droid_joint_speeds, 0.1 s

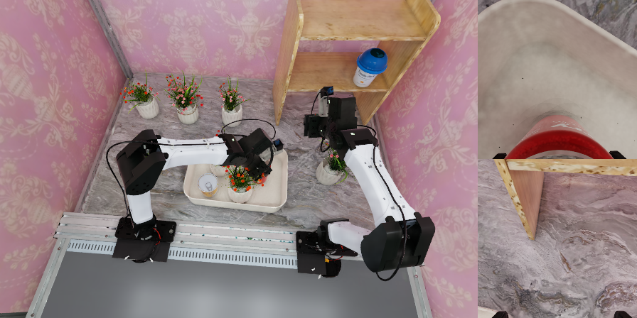R joints 12 65 59 -33 1 2, 343 -236 238, 75 13 -64, 17 -99 0, 66. L joints -59 105 73 -27 -1 -1, 236 -79 89, 27 -44 -86, -84 -54 1, 64. Camera -193 -15 902, 49 2 -87, 7 -100 1

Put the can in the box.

[0.00, 0.00, 0.00, 0.00, 0.00, 0.00, 0.28, 0.00, 0.01, -0.04, 0.08, -0.01, 0.01, 0.75]
